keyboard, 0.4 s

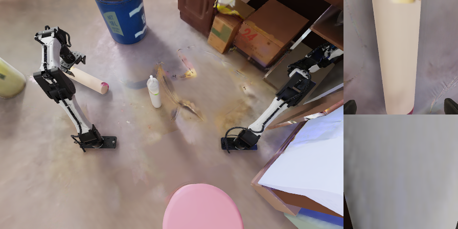R 887 737 629, 93 -15 34, 35 4 -94, 68. L -541 825 578, -3 100 1, 46 0 89, 94. Camera 974, 0 94 34, 100 0 0

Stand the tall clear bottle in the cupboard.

R> d2 f29 k1 x40
